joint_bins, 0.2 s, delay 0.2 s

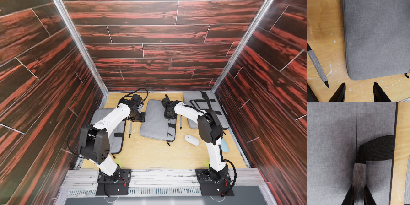R joints 34 126 97 -50 12 43, 405 -78 42, 27 -7 -96, -20 -98 2, 16. L joints -20 99 79 -59 10 -10, 326 155 127, 12 -24 -96, -21 -96 21, 40. Camera -46 59 801, 63 0 -78, -1 -100 -1

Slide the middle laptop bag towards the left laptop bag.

137 126 125 125 128 139 0 128 128 128 128 128 128 112
